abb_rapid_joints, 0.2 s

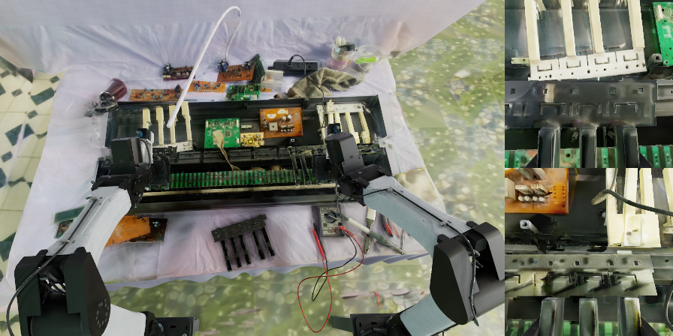R joints 21 104 69 -16 13 14, 448 -174 99, 64 2 -77, 5 -100 1, 66. L joints 3 97 62 -18 3 2, 437 325 102, 61 -1 -79, 0 -100 1, 64. Camera 58 43 842, 44 0 -90, -2 -100 -1
T_ROB_R: MoveAbsJ [21.4,104.1,68.6,-16.3,12.5,13.9], vmax, fine, tool0;
T_ROB_R: g_MoveTo 65.7;
T_ROB_L: MoveAbsJ [3.0,97.1,62.4,-17.7,2.6,1.7], vmax, fine, tool0;
T_ROB_L: g_MoveTo 64.1;

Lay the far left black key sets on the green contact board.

T_ROB_R: MoveAbsJ [21.5,105.3,68.4,-15.4,13.6,15.0], vmax, fine, tool0;
T_ROB_R: g_MoveTo 48.3;
T_ROB_L: MoveAbsJ [3.1,99.5,61.4,-16.7,1.6,0.5], vmax, fine, tool0;
T_ROB_L: g_MoveTo 47.5;
